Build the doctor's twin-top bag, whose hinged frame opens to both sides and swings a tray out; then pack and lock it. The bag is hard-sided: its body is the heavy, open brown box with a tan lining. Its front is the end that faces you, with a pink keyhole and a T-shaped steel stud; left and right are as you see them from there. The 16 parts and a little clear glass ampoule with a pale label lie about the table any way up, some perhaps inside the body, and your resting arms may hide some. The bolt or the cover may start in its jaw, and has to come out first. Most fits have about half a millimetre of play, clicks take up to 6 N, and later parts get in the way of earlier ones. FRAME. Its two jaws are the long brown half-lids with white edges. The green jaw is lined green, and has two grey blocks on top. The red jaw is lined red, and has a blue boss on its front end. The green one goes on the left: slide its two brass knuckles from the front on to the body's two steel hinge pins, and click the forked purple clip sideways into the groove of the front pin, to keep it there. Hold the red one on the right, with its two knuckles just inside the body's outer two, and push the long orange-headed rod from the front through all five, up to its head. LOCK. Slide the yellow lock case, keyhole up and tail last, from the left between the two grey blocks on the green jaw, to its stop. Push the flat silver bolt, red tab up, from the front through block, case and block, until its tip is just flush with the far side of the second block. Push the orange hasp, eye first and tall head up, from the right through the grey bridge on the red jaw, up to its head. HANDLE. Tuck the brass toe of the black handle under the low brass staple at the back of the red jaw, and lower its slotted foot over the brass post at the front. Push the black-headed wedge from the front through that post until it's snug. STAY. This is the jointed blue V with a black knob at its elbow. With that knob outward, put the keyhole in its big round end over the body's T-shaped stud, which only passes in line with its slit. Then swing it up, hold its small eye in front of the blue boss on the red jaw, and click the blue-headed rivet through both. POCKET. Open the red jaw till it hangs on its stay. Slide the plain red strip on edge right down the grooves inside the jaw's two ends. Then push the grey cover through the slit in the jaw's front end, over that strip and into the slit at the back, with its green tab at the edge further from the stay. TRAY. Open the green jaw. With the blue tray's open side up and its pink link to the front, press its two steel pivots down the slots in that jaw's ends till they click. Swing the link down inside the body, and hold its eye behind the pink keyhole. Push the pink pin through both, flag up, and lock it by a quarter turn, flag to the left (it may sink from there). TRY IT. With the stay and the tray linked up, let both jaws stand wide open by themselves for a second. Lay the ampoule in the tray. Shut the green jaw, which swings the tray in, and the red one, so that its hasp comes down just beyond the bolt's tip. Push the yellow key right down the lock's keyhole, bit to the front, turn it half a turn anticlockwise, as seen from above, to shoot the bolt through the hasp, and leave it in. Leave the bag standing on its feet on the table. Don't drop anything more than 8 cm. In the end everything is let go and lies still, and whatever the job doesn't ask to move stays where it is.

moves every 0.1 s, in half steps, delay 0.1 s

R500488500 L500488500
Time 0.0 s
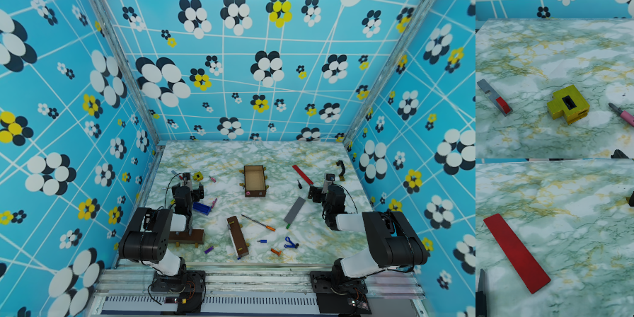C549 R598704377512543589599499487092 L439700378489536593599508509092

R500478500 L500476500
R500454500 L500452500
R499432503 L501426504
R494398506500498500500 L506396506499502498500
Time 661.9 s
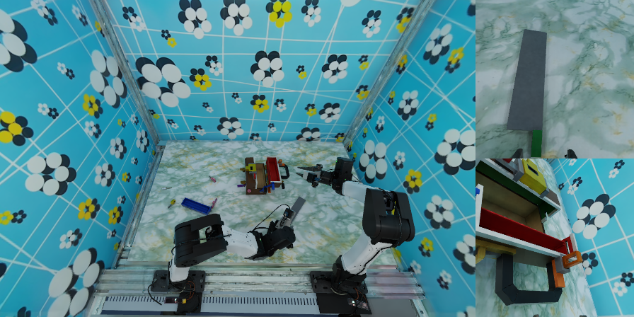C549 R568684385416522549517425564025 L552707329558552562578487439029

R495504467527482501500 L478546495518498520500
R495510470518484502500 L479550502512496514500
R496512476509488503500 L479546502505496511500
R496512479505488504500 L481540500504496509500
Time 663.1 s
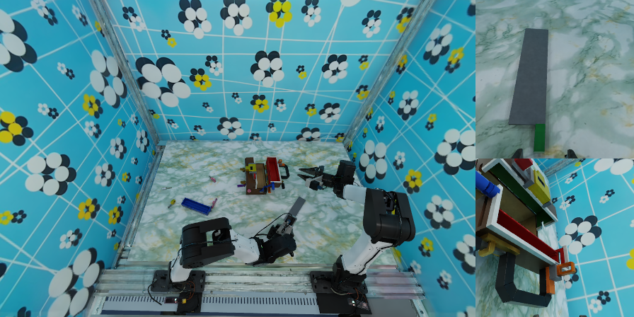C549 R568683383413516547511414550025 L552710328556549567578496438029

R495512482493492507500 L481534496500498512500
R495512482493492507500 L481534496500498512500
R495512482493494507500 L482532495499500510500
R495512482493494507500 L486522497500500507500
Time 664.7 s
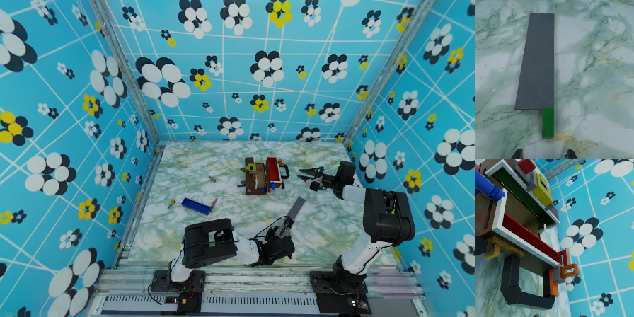C549 R568684382412515546511414550025 L550714328553551568579501438029

R497506488495496503500
R497506488495496503500 L504506509
R497506488495496503500 L510512519
R497506488496496505500 L516516525
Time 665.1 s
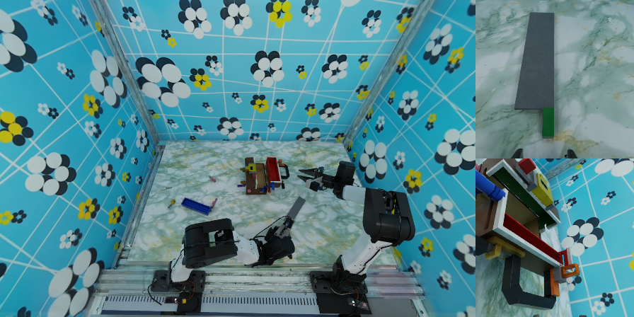C549 R568684382412515545512415551025 L550716328552552568578502438029

R498504489496496505500 L523510528
R496504491496496505500 L525502531498500494500
R497506488495496503500 L525498527497500492500
R497506488495496503500 L521496522498502494500
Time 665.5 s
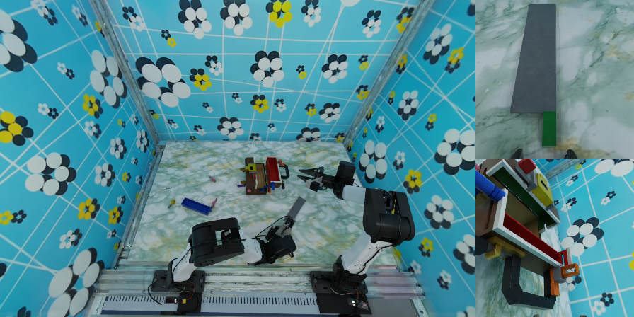C549 R568684382412515546512415551025 L551719330551552568579503438029

R497506488495496503500 L519498518498502494500
R496504491498496504500 L518498520498502494500
R496504491498496504500 L519500521
R496504491498496504500 L516502521
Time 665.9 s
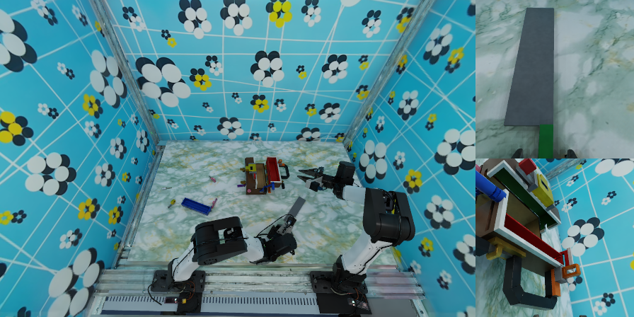C549 R568684382412515545512415551025 L553719332552551568579502438029

R496504491 L511502517
R497506492 L506502513
R497506492 L504502509
R497506492 L504502509
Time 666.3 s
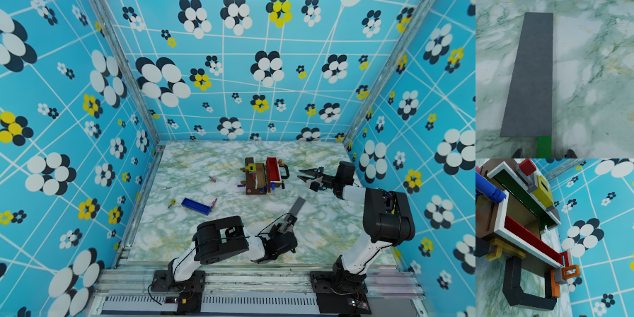C549 R568684381412515545512415551025 L555719333553551568579501438029

R497506492 L504502509
R497506492 L504502509
R497504492 L504502509
R499502496 L503502508
L501502504
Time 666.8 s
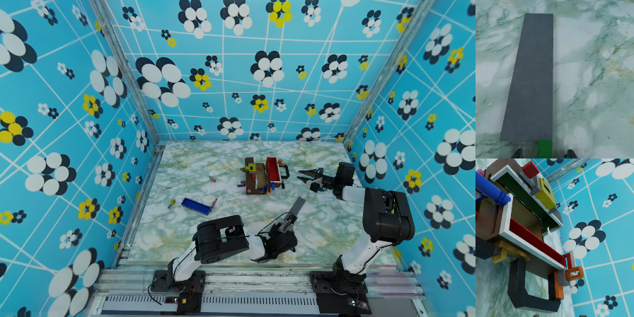C549 R567685381411515544512416552025 L555720334553551568579500438030

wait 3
L501502497
L503502493
L503500493
L501502494
L500502493
L500500493
